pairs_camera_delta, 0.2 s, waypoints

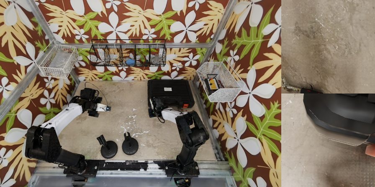R 92 148 963, -20 16 97, 97 -13 22, 42. L -301 100 890, 9 18 98, -15 97 -17, 89. Camera 889, -2 -62 -79

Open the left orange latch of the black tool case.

R: position x=+33 y=-14 z=+1 rotation rx=+3.0 ry=+6.4 rz=+3.7 grip=-1 | L: position x=+0 y=+1 z=+0 rotation rx=-0.3 ry=-0.2 rz=+0.2 grip=+1
